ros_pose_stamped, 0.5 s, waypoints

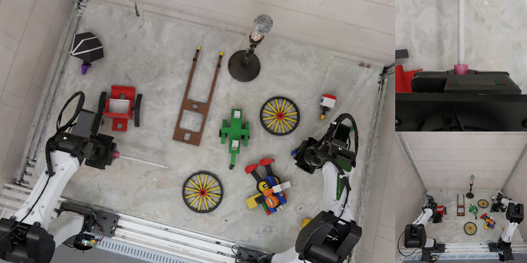R 388 -328 27, 7 25 -96, 96 -26 0, 21. L 234 264 90, 2 -26 -97, -100 -1 -1, 20. Camera 236 -15 1139, 13 3 -99, 24 -97 0
right_pose: {position: {x: 0.3882, y: -0.3277, z: 0.0268}, orientation: {x: -0.788, y: -0.601, z: -0.105, w: 0.081}}
right_gripper: {position: 0.0211}
left_pose: {position: {x: 0.2340, y: 0.2637, z: 0.0902}, orientation: {x: 0.703, y: -0.698, z: 0.098, w: 0.088}}
left_gripper: {position: 0.0197}

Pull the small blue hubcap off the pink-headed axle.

right_pose: {position: {x: 0.3879, y: -0.3280, z: 0.0245}, orientation: {x: -0.788, y: -0.601, z: -0.105, w: 0.079}}
right_gripper: {position: 0.0361}
left_pose: {position: {x: 0.2340, y: 0.2637, z: 0.0902}, orientation: {x: 0.704, y: -0.698, z: 0.098, w: 0.088}}
left_gripper: {position: 0.0064}
